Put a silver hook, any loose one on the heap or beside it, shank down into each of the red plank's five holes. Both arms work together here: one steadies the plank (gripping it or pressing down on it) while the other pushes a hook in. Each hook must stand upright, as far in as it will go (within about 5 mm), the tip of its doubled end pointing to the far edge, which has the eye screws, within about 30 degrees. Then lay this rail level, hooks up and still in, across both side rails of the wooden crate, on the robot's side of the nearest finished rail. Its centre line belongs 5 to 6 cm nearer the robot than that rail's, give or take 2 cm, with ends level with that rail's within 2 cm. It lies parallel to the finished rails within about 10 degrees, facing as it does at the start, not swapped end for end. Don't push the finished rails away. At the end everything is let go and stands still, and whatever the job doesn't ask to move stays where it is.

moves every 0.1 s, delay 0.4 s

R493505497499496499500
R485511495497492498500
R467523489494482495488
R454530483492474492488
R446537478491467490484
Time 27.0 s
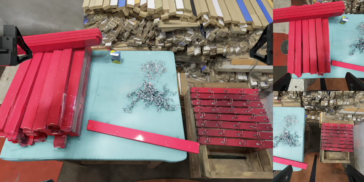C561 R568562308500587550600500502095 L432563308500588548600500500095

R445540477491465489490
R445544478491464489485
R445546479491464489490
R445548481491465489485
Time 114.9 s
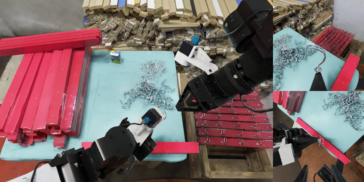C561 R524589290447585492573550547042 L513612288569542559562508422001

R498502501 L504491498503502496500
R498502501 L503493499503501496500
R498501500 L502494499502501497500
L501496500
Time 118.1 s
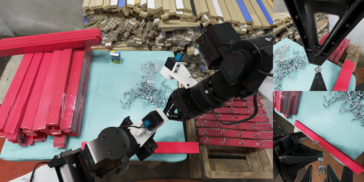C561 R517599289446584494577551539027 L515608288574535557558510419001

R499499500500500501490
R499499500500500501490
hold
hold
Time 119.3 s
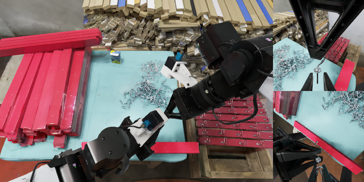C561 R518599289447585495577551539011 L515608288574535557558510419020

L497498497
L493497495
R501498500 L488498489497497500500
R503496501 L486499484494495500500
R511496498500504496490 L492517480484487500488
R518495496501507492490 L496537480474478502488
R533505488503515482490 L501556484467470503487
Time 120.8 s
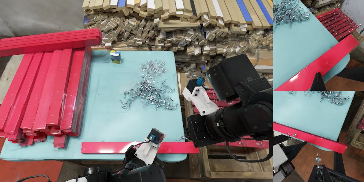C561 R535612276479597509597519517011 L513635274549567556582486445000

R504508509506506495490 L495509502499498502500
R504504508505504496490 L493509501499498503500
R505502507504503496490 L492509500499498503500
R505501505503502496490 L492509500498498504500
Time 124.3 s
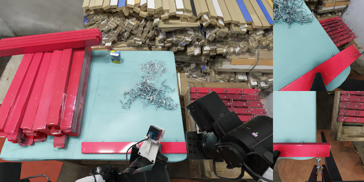C561 R542625275500599517600500500011 L518635277553560560583476450000

R500503501 L494507499499500504500
R500503501 L494507499499500504500
R500504500 L494507499499500504500
R500504501 L494507499499500504500
R500504501 L494507499499500504500
R500505501 L494507499499500504500
R500506501 L494507499499500504500
R500507501 L494507499499500504500
R500508501 L494507499499500504500
R499505501 L494507499499500504500
L494507499499500504500
L494507499499500504500
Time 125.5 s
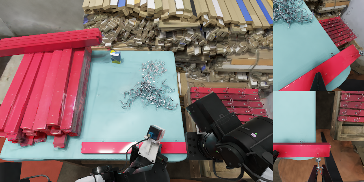C561 R542627275500599516600500500011 L518635277553560560583476450000

L494507499499500504500
L494507499499500504500
L494507499499500504500
L494507499499500504500
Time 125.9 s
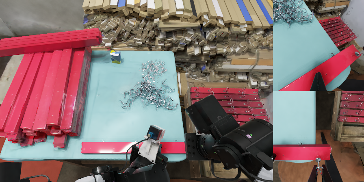C561 R542628275500599517600500500011 L518635277553560560583476450000

L494507499499500504500
L494507499499500504500
L494507499499500504500
L494507499499500504500
L494507499499500504500
L494507499499500504500
L494507499499500504500
L494507499499500504500
L494507499499500504500
R500501500 L494507499499500504500
R500503500 L494507499499500504500
R500508500 L494507499499500504500
R500512500 L494507499499500504500
R500513500 L494507499499500504500
R500512501 L494507499499500504500
R500507501 L493505498499500504500
R500505501 L492504496499500504500
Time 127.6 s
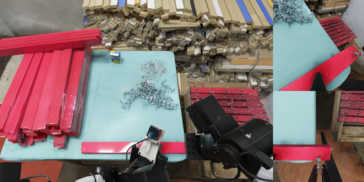C561 R542629275500599516600500501011 L518635277553560560583476450000

R500503501 L487497491499500504500
R500502501 L483490487499500504500
R500500501501500500524 L482478483500500503500
R500498500501500500524 L487466482
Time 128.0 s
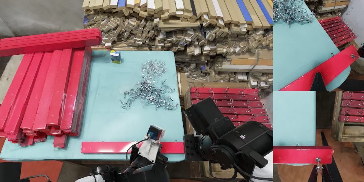C561 R542631275500599516600500500011 L518635277553560560584476450000

R500489499501500500519 L493458496500501499514
R500480497 L499452511499501497506
R494465500501499504500 L503458536496505501505
R488455503501498508500 L506464550493511504500
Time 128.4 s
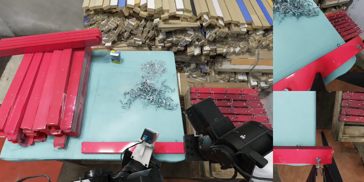C561 R542631275499599516600501500032 L509635272546567558585484450000

R475451510500496516506 L507472561490517508508
R464451514498494523506 L510476564489522510507
R455454519497492528506 L507484565489525512510
R448455522497490532500 L509483566490527511506
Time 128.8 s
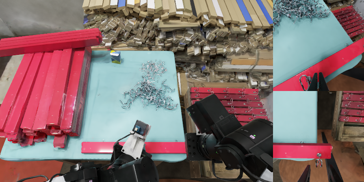C561 R540623276495598518600504501033 L501628281536576554589489456006

R452461518498490530500 L511482569492528509505
R458465516500491527500 L509482574493527509500
R470476510501493519500 L507487571495525509500
R480484507502495512500 L504492566495523509500
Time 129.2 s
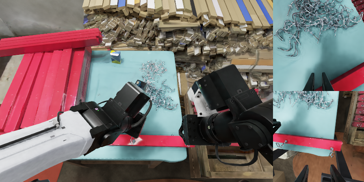C561 R529608283472595516596528505041 L496629303524592532587495450018

R488489504502496507500 L506496547498519506500
R493491504502498504500 L509498534501515502500
R494492505503498503500 L511495520504511499500
R496493504503499503500 L515490519508508496500
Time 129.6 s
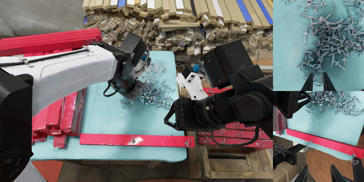C561 R520602286453587511588547509041 L493631326514598513577498436019

R496494504503499502500 L517486521510505494500
R497494504503499502500 L516486520510504494500
R498495504 L516486521510503494500
R498497502 L516486520510503494500
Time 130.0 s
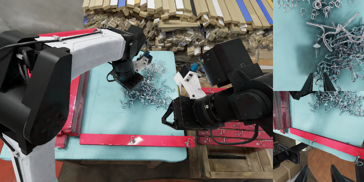C561 R519601286451586511587549510041 L492636330509600504571497429019

L517486520510503494500
L516486521510503494500
L516486520510502494500
L514487518509501495500
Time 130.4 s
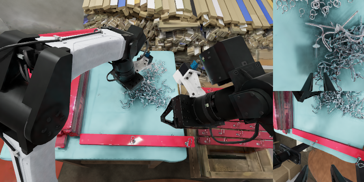C561 R518600287449585512586550512041 L492636330509600504570497428019

L511490514507501496500
L508492509504501497500
L505494504503501498500
L503496501
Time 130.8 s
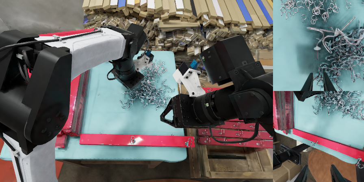C561 R518599287449585512586550512041 L493634332511599508569498428019

L501498498
L500498498
L499498498
L499498498
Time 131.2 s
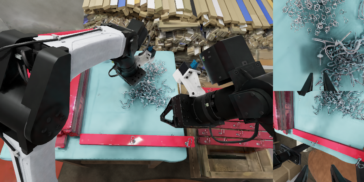C561 R518599287449585512586550512041 L495633335513598512568500427019

L499498498
L499498498
L499499498
L499499498
L499500498
L499501498
L499501499
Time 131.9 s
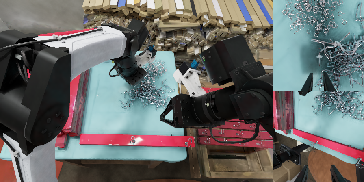C561 R518599287449585513586550512041 L495632335513598512568500427019

hold
hold
hold
L500502500
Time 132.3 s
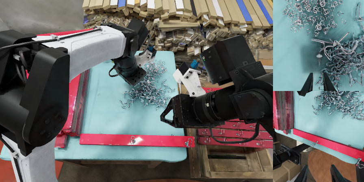C561 R518599287449585513586550512041 L495632335513598512568500427019

L501503500
L502508500500499499494
L502511500500499499494
L503514502
L505515504
L505516505
L504520503
L503522502
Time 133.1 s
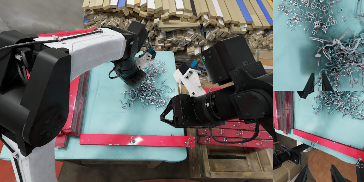C561 R518599287449585513586550512041 L495634334513598511568499427014

L502524502
L502523502
L501521501
L501519500
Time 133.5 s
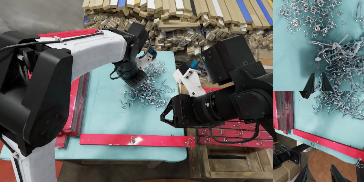C561 R518599287449585513586550512041 L496635335515598514568500426014

L500517499
L500517499
L500517499497498500500
L500517499497498500500
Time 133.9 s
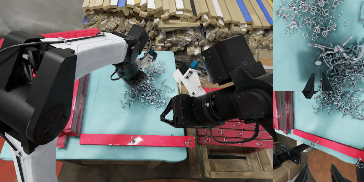C561 R518599287449585513586550512041 L497637335515598514568500426014

L500515499
L499509499
L500502500
L500502501
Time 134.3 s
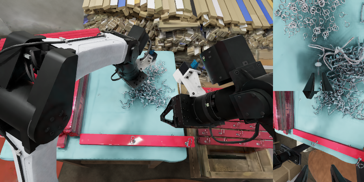C561 R518599287449585513586550512041 L497639335515598513568500427014

L500502501
L500502501
L500502500
L500502500
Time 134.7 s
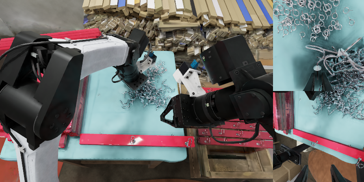C561 R518599287449585513586550512041 L497640335515598512569499427014

L500502501
L500502500
L500502500
L500502500
L500502501
L500502500
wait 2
L499502500
L499502500500500500493
L499502500500500500493
L499502498
L499502496
L499502496
L499502496
L498502497499500501496
L498502497
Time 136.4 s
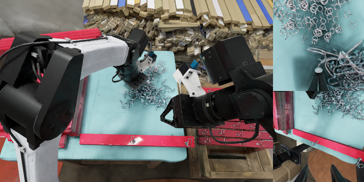C561 R518599287449585513586550512041 L497640336515598514569499428005

L499502496
L499502496
L498502496
L498502496
L498501496
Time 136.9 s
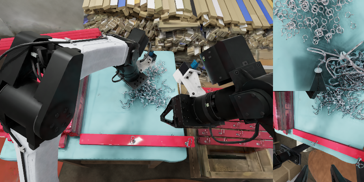C561 R518599287449585513586550512041 L497640336515598514569499428001

L497499498
L495497500
L495493502
L495489504
L496485504
L496481504
L496481504
L498480507
L499481509503501500500
L500481510503501499500
L500482511504501499500
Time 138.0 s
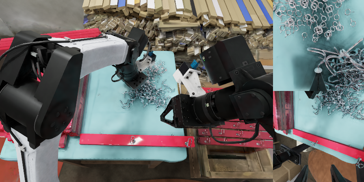C561 R518599287449585513586550512041 L496640335515598511569498428001

L500483511504501499500
L500483511504501499500
L500483511504501499500
L500485510504501499500
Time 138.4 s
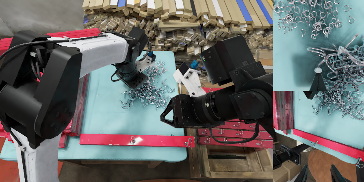C561 R518599287449585513586550512041 L496639335514599509569497428001

L500489506503500500500
L500493502
L500493501
L500494502
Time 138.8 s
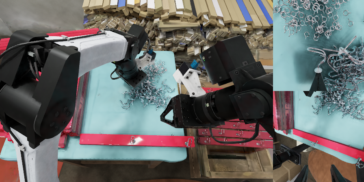C561 R518599287449585513586550512041 L496637337515598511569498427001

L500494502
L501493503
L501494502
L501495502
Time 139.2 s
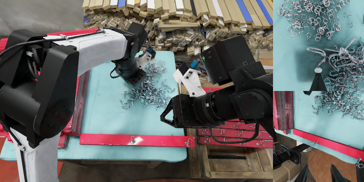C561 R518599287449585513586550512041 L496637337515598511569498427001

L500497501
hold
hold
hold
L500497500
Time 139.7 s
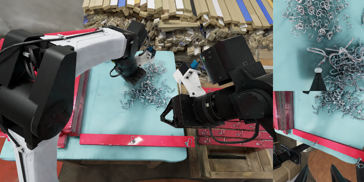C561 R518599287449585513586550512041 L496635337515598513569499427001

L500492500
L501484492503503495500
L501477483505505491500
L502476462511511482500
L508478451516517473500
L512482441520521465500
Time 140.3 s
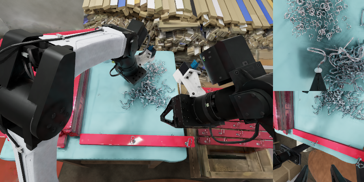C561 R518599287449585513586550512041 L496634337515598513569499427001

L518480445525524460500
R498499500 L522477447528526456500
R496498500 L524472447530527455500
R487496500 L524468450530526456500
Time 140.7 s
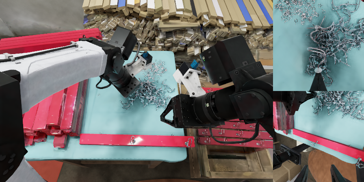C561 R518599287449585513586550512041 L493627318534592520560495420001

R477493500 L523466452529525459500
R473494502 L520467466524521467500
R474495508 L516470478519516475500
R482496512502503501500 L512475491513511483500
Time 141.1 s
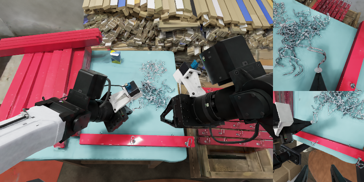C561 R517599286449585512586550512041 L494625297570566527541495409001

R487496513503503502500 L508483495508507489500
R492494512503503502500 L505490496504505493500
R493493510503501502500 L503496495502504496500
R494494508 L502499494500503497500
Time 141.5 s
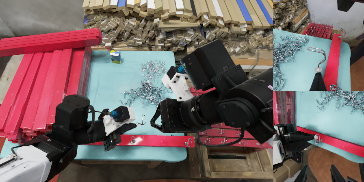C561 R511601284450586509586549512041 L498619288587541526526504404001

R494494507 L501501494499503498500
R494494507 L501502495
R495494506 L500502497
R496495505 L500502498
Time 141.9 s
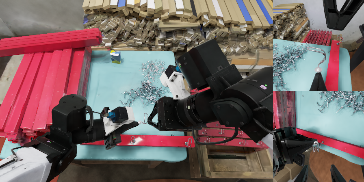C561 R510601285450586510586549510041 L499616289590536525524507403001

R498497502
hold
hold
hold
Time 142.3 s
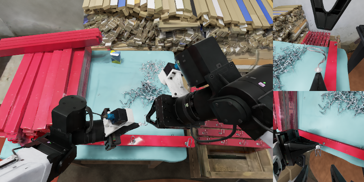C561 R509599287449585512586550512041 L500616288591535523522506403001

hold
R499502500
R498505500501501499500
R495510501
R493516501502501499500
R494521501
R494524500
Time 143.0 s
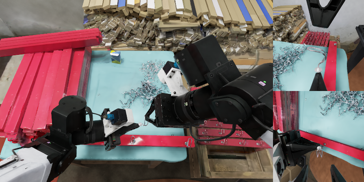C561 R508599287449585513586550512041 L500616287591535523522506403001

R495521502
R495519502
R496517501
R497515500
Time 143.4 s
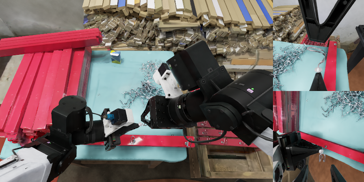C561 R505602288449585514586549513041 L500616287591535523522506403001

R499513499
R501511499
R502510498499501499485
R503510497499501498485
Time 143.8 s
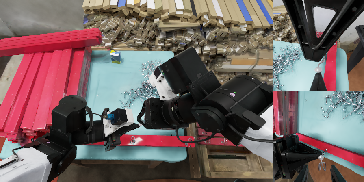C561 R503605289449585515586550513041 L500616287591535523522506403001

R503510496499500498491
R503510495
R503508496
R502504498
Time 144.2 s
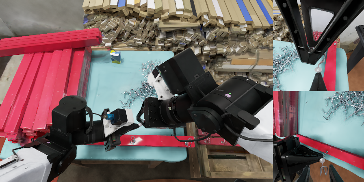C561 R503606290449584516586550513027 L500616287591535523522506403001

R500501500500500500474
R500500500500500500474
R500500500500500500489
R500500500500500500489
